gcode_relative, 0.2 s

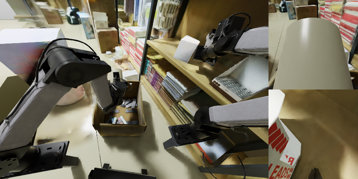R 345 -463 44, 70 -40 -59, -47 -88 4, 0. L 381 20 -149, 99 1 -15, 1 -100 -1, 85. Camera -68 2 277, 64 -16 -75, -15 -98 8

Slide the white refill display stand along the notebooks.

T1 G91 G1 X11.0 Y18.0 Z-6.1 A0.0 B0.0 C-0.8 S0.0
T2 G91 G1 X0.0 Y0.0 Z0.0 A0.0 B0.0 C0.0 S44.4
